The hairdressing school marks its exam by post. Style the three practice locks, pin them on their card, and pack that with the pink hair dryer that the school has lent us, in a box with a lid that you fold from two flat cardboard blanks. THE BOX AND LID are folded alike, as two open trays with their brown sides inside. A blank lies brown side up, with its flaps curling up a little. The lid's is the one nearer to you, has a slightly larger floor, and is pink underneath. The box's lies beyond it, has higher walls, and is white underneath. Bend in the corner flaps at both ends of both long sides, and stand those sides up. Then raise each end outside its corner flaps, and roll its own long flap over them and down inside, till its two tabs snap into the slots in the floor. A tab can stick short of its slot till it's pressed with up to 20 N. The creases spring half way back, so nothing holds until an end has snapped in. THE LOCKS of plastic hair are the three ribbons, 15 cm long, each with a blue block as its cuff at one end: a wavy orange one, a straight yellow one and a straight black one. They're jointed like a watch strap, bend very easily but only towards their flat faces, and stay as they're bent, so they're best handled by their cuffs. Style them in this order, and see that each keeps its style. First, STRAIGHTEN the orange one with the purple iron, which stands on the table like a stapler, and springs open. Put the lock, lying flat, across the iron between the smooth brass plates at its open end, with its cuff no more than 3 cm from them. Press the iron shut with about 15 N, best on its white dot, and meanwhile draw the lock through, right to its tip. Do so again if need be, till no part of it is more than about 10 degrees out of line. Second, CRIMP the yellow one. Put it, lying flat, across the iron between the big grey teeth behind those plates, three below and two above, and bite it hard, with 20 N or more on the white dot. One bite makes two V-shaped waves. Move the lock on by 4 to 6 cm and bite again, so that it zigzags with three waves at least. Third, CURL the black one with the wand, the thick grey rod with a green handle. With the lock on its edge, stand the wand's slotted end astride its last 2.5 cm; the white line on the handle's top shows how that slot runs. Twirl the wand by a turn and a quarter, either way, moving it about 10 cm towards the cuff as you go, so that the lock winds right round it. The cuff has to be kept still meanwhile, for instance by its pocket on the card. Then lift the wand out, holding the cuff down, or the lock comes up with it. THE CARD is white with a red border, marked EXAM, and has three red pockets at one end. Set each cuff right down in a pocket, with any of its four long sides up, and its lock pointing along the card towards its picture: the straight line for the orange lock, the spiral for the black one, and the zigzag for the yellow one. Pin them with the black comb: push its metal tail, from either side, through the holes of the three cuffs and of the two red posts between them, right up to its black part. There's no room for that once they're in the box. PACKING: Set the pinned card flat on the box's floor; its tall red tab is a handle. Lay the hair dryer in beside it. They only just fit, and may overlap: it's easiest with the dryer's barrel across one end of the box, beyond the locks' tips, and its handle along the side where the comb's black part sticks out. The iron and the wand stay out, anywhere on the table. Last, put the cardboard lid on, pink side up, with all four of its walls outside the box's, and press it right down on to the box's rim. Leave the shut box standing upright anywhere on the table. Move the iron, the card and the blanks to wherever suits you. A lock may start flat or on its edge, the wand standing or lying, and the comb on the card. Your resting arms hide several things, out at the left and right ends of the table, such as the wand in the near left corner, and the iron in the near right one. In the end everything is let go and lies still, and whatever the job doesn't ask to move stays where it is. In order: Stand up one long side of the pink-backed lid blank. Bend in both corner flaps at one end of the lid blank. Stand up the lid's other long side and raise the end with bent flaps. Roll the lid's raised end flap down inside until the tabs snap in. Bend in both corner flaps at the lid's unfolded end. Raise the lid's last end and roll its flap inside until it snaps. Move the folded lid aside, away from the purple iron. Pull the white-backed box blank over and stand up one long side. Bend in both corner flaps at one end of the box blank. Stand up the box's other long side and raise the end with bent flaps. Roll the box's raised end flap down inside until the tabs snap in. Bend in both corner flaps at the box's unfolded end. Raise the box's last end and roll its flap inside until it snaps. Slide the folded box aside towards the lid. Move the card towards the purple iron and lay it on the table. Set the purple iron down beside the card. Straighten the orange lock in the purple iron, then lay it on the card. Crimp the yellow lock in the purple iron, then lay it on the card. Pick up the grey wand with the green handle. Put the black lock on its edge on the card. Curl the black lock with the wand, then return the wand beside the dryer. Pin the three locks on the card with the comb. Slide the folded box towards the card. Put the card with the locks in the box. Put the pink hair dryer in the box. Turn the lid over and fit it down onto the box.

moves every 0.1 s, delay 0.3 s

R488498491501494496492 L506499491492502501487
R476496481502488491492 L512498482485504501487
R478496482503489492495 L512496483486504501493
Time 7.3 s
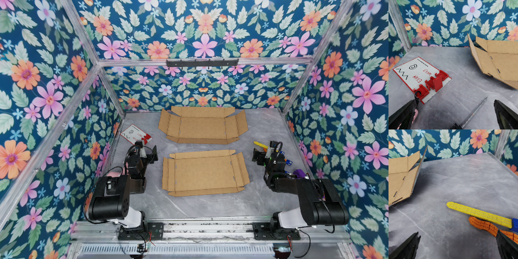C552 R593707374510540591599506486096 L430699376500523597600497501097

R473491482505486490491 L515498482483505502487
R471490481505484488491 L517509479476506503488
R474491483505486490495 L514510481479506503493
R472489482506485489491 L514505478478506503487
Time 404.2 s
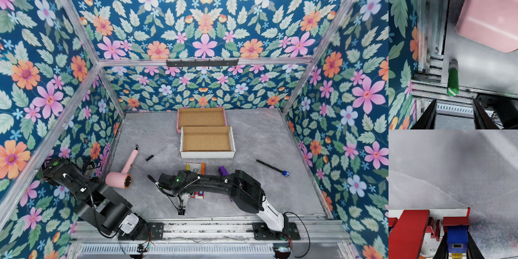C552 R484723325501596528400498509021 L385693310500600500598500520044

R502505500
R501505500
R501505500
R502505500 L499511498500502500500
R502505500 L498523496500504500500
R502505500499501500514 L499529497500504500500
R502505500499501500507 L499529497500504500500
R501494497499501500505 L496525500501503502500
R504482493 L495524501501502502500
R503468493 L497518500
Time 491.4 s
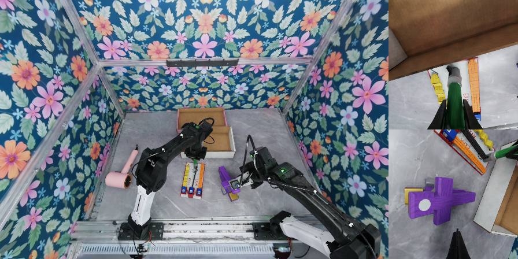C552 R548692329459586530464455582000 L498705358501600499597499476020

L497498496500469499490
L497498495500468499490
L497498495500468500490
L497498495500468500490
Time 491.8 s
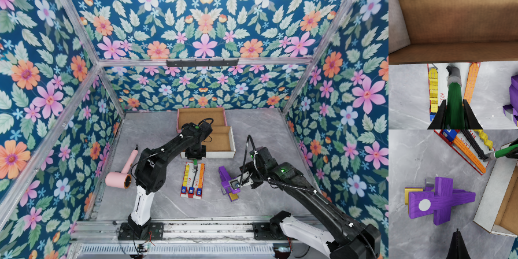C552 R548692329459586530464455582000 L498705357501600499600499502020

L497498495500469500490
L496498495501469500490
L496498494501469500490
L495498494500468500490
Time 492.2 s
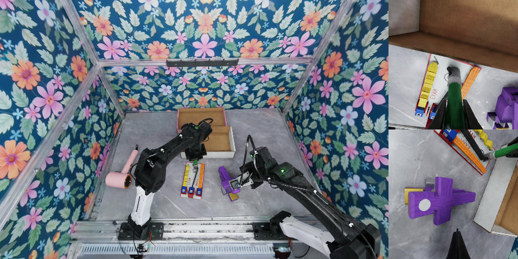C552 R548692329459586530464455582000 L498705356501600499594499533020

L495499494500468500490
L495499494500468500490
L495499493500469500490
L495499492499469500490
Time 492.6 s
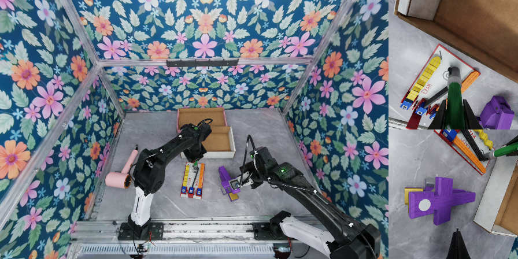C552 R548692329459586530464455582000 L497705356501600500584499555020

L495499492499469500490
L496499492499469500490
L496499492499469500490
L497499491499469500490
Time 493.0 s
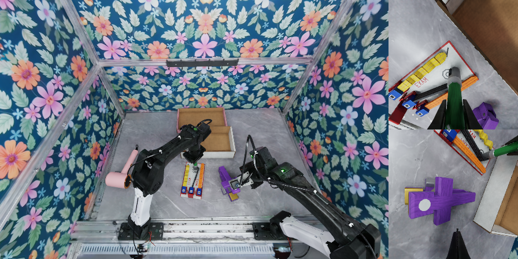C552 R548692329459586530464455582000 L497705355501600501566499575020

L497499491499469500490
L498499492499477500490
L498499493500485500490
L498499494500491501490
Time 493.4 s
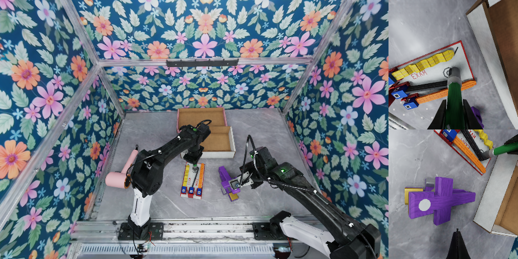C552 R548692329459586530464455582000 L496705354501600500543499590020

L498499494500494501490
L499499494500496501490
L499499495
L498499495
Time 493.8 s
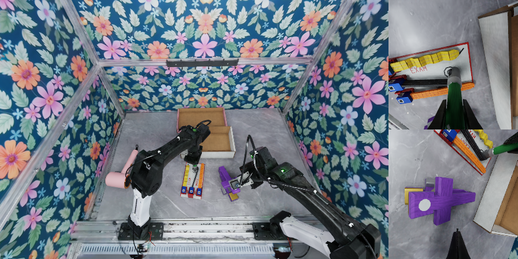C552 R548692329459586530464455582000 L496705354501600500533499595020

L498499495
L498499495
L498499495
L499499495
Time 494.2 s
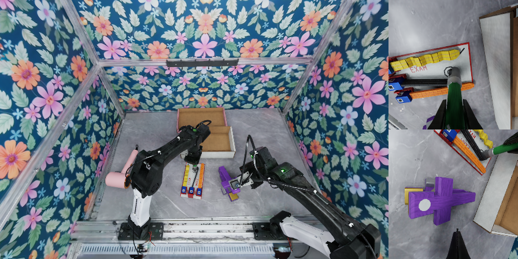C552 R548692329459586530464455582000 L496705354501600501532499595020

L498499495
L498499495
L498499496
L498499496
L499499496
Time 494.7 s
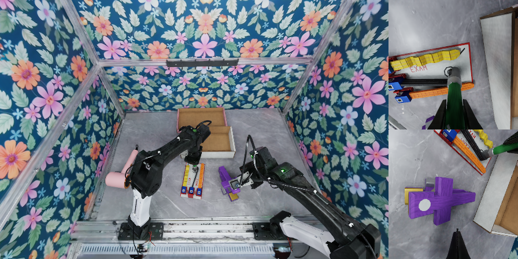C552 R548692329459586530464455582000 L496705354501600501531498595020

L499499496499500501514
L499499496
L498499496
L498499496499500501490
L498499496499500501490
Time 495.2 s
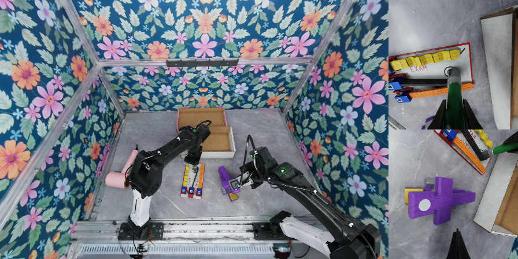C552 R548692329459586530464455582000 L496705353501600501530498595032

L498499497499500500494
L498498497
L498498497
L499497497
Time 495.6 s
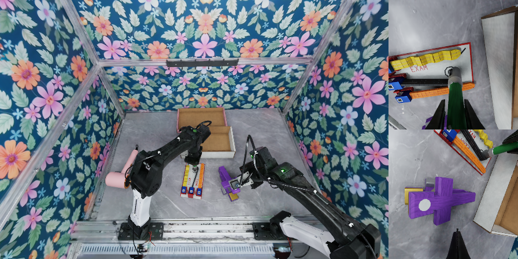C552 R548692329459586530464455582000 L496705353501600501531499595023

L499497497499500500521
L499497498499500500521
L499497498499500500513
L499497498
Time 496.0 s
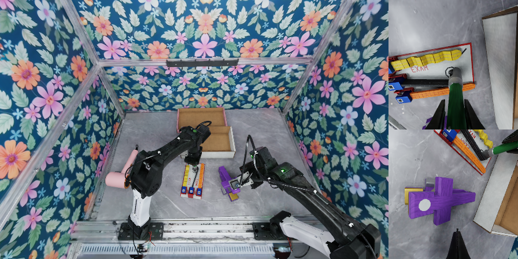C552 R548692329459586530464455582000 L496705353501600501531499595037

L499497498
L499497498
L499497498500522501500
L500497498500545501500
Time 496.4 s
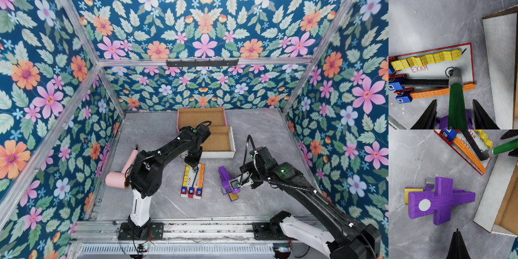C552 R548692329459586530464455582000 L496705353501600501531499595044

L500498499501564501500
L501498500501575501500
L502498500501580501500
L502497500501582501500
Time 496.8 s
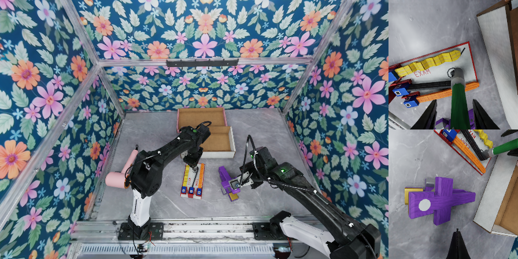C552 R548692329459586530464455582000 L495705353500600500556500583044

L502497500501583501500
L502497501501584501500
L503497501501585501500
L503498502501585500500
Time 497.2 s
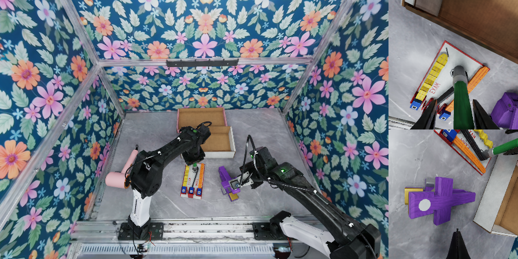C552 R548692329459586530464455582000 L495705352499600499599501514044

L504497502502585500500
L504497502502585500500
L504498502502562500500
L504498501502540499500
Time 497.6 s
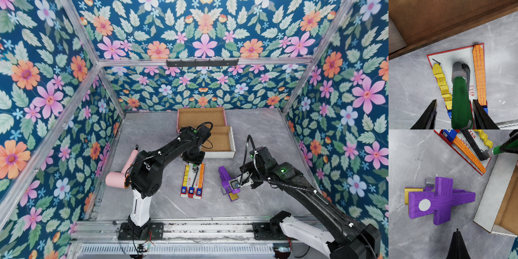C552 R548692329459586530464455582000 L495705352499600499580501440044

L503498502502521499500
L502498502502512499500
L502497502502507499500
L502498502502505499500
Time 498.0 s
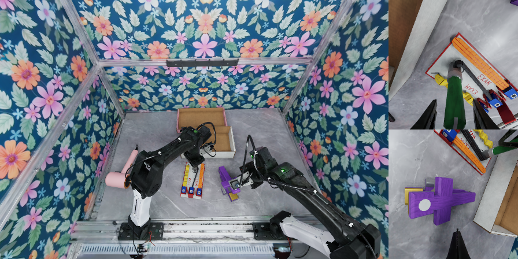C552 R548692329459586530464455582000 L495705352499600499551500414044

L502498502502504499500
L502498502502503498500
L502497502502502498500
L502498502502502499500
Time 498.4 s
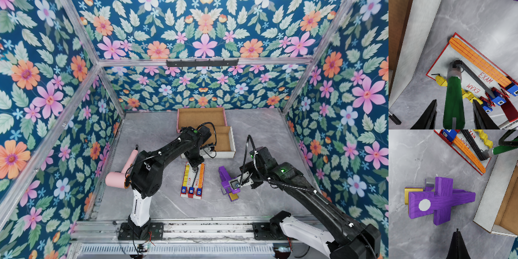C552 R548692329459586530464455582000 L495705352499600499548500412044

L502497502502502499500
L502497502502502499500
L502497502502502498500
L503497502502502498460
L503497502502502498460
L502497503502502499475
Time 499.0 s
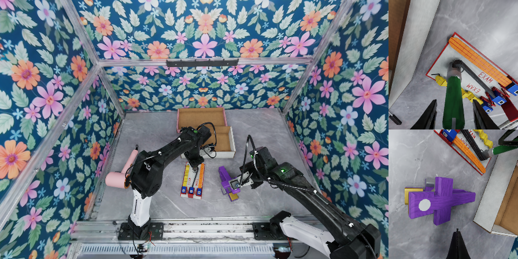C552 R548692329459586530464455582000 L495705352498600499548500412034

L502497503502502499480
L502497503502502499480
L502497503502502499480
L502497503502502499490
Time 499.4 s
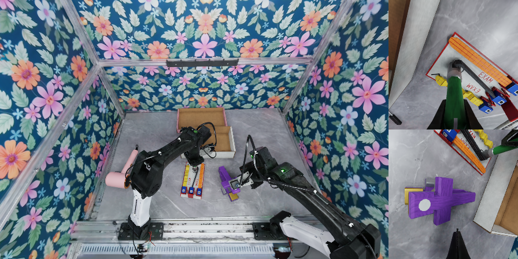C552 R548692329459586530464455582000 L495705352498600499547500412021

L502497502502502498490
L503497502502502498490
L503497502
L502497503
L502497503
L502497503
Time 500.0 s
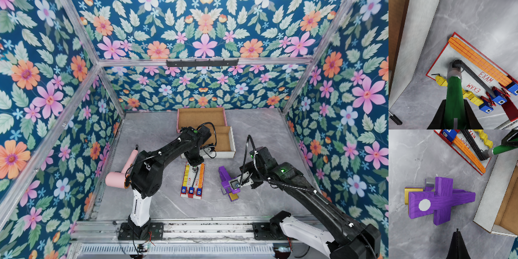C552 R548692329459586530464455582000 L495705352498600499546500411021

L502497503
L502497503
L502497503
L502497503
L502497503
L502497502
L502497502
L502497501502492499490
L502497500502484499490
L501498499502477498490
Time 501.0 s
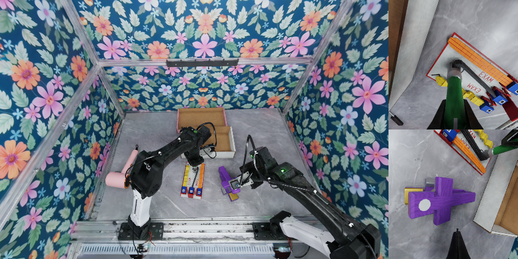C552 R548692329459586530464455582000 L495705352499600499546500411021

L502498498502473498490
L502497498501471498490
L503497498501469498490
L503498498501469498490
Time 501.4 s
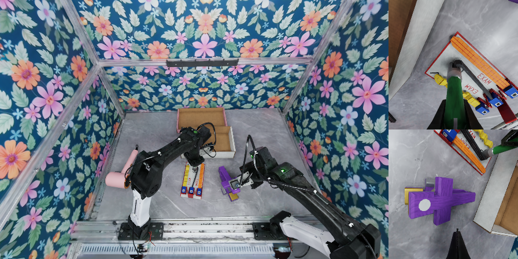C552 R548692329459586530464455582000 L495705351499600499561500421021

L502498497501469498490
L502498497501469498490
L502498497501468498490
L503498497501468498490
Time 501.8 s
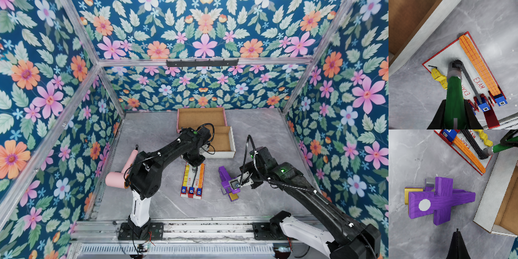C552 R548692329459586530464455582000 L494705350499600499580501440021

L503498497501468498490
L503498497501469498490
L502498497501469498490
L502498497501469498490
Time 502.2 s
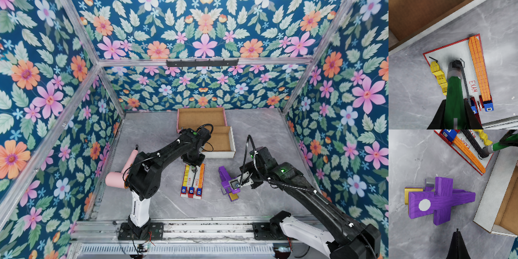C552 R548692329459586530464455582000 L494705349498600499593501465021

L502498497501468498490
L503498497501468498490
L503498497501468498490
L503498497501469498490
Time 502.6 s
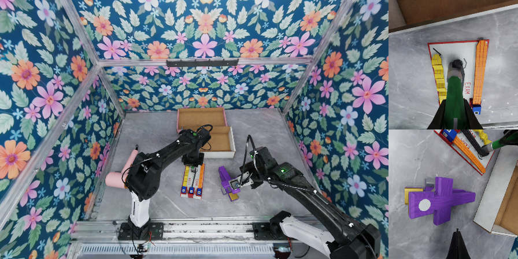C552 R548692329459586530464455582000 L494705348499600499599501488021

L502498497501469498490
L502498497501469499490
L502498497501469499490
L502498497500468499490
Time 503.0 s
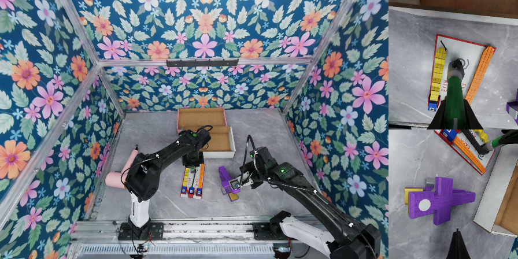C552 R548692329459586530464455582000 L494705347499600499599501515021

L501498497500468499490
L501498496500468499490
L500498496500469499490
L500498496500469499490
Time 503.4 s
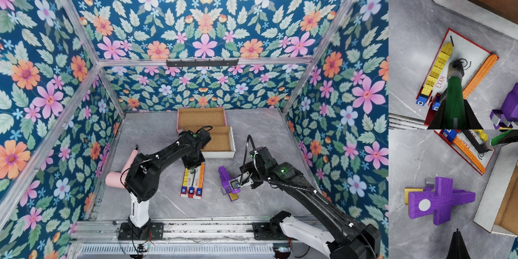C552 R548692329459586530464455582000 L494705346499600499591501542021

L500498495500469499490
L501498495500469499490
L501498494500468499490
L500498494500468499490
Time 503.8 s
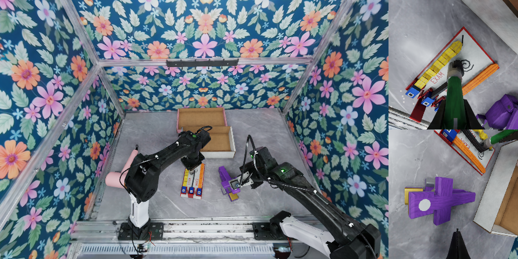C552 R548692329459586530464455582000 L494705346500600499574501568021

L500499494499469499490
L500499494499469500490
L500499494499469500490
L500499494499477500490
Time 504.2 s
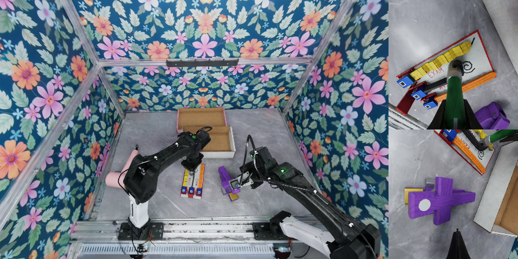C552 R548692329459586530464455582000 L494705345500600500552500585021

L499499495499484500490
L499499495499491500490
L498499495499494500490
L499499496499496501490
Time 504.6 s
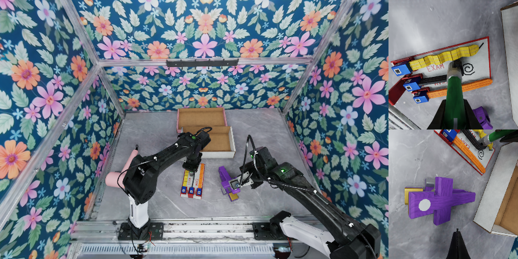C552 R548692329459586530464455582000 L494705345501600500535500594021

L499499496498497501490
L499499496
L499499496
L499499496
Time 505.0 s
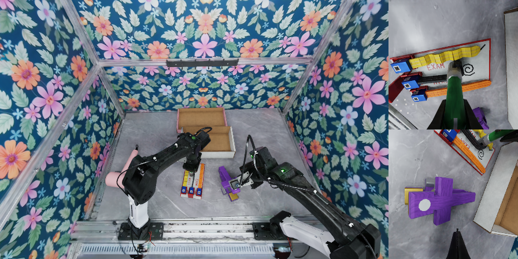C552 R548692329459586530464455582000 L494705344501600501532499595021

L499499496
L499499496
L499499496
L499499497
L500499498
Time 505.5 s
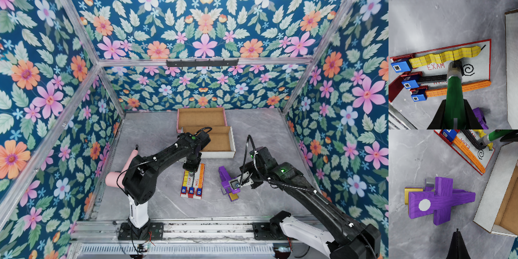C552 R548692329459586530464455582000 L494705344501600500531500595021

hold
hold
hold
hold
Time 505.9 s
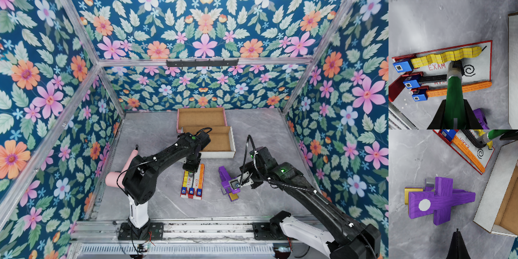C552 R548692329459586530464455582000 L494705344500600499530501595021

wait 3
L500500500500500500514
hold
hold
L500501502501500500489
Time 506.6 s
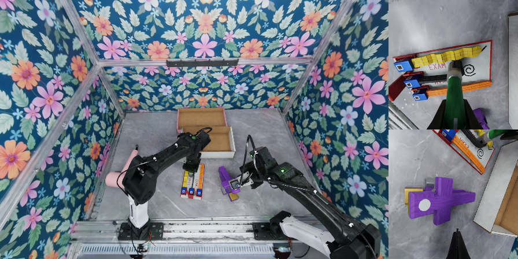C552 R548692329459586530464455582000 L494704343500600499530501595021

L500501502501500500489
L501501502501500499493
L500501503
L500501503
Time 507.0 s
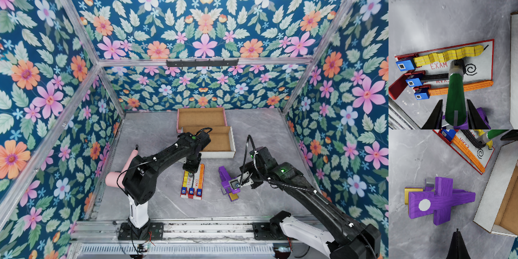C552 R548692329459586530464455582000 L494704343500600498530502595023

L500501503
L500501503501500500522
L500501503501500500522
L500501503501500500513
L500501503
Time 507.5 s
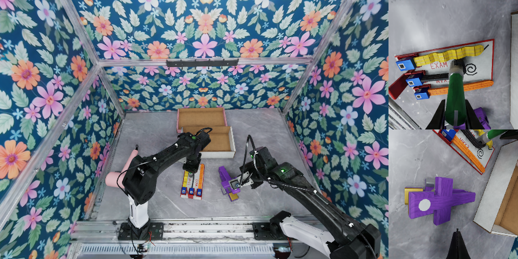C552 R548692329459586530464455582000 L494704343500600498530502595038

L500501503
L500501503
L500501503502523500500
L500501503502545500500
L500501502502564500500
L500501502501574501500
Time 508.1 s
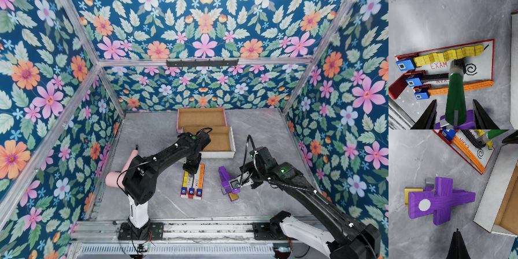C552 R548692329459586530464455582000 L494704343500600498538502592044

L500501501501579501500
L500501501501582501500
L500501501501583501500
L501501501501584501500
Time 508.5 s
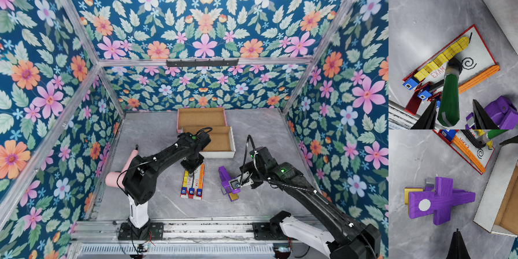C552 R548692329459586530464455582000 L494704343500600499587500550044

L501501500501584501500
L501501500501584501500
L501501500501585501500
L501501500501585501500
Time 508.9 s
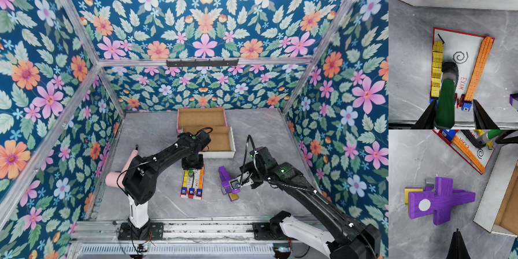C552 R548692329459586530464455582000 L494704344500600499597499475044

L501501499501585501500
L501501499501585501500
L501501498501585501500
L500501498501584501500
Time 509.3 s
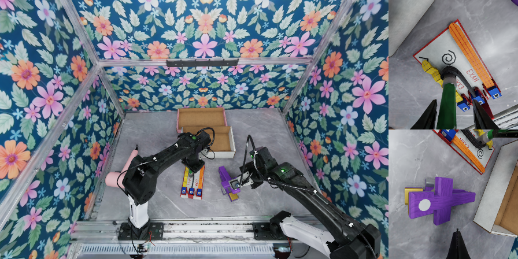C552 R548692329459586530464455582000 L494704344500600499551499414044

L500501498501584501500
L499501498501585501500
L499502497501585501500
L499501497501585501500
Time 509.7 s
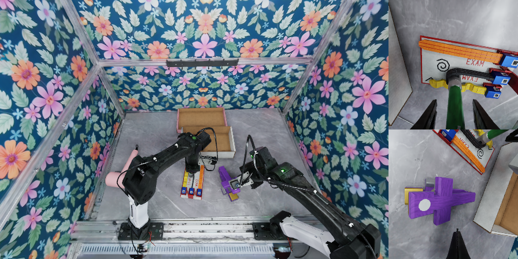C552 R548692329459586530464455582000 L494704344500600500485500401044

L499501497501562501500
L499501497501539500500
L499501497500521500500
L499501497500511500500
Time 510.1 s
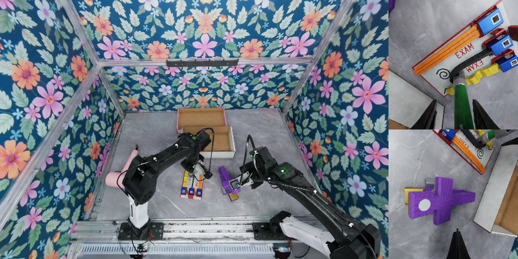C552 R548692329459586530464455582000 L494704344499600500421499439044

L499500497500507499500
L499500497500504499500
L499501497
L499500497
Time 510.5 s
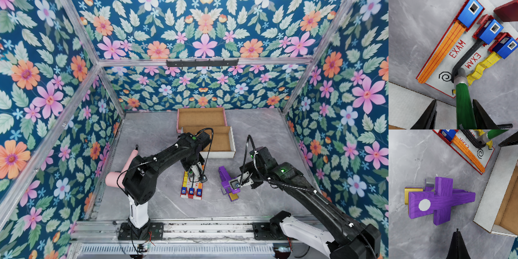C552 R548692329459586530464455582000 L494704344499600500412499452044

L499501497
L499500497
L499500497
L499500497
L499500497
L499500497500502499460
L499500498500501499460
L500500499500501499475
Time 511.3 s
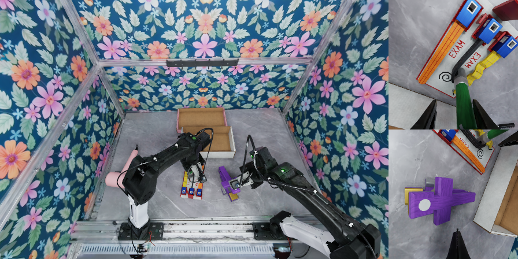C552 R548692329459586530464455582000 L494705344499600500412499453034

L501500500500501499480
L501500500500501499480
L501500500500500499480
hold
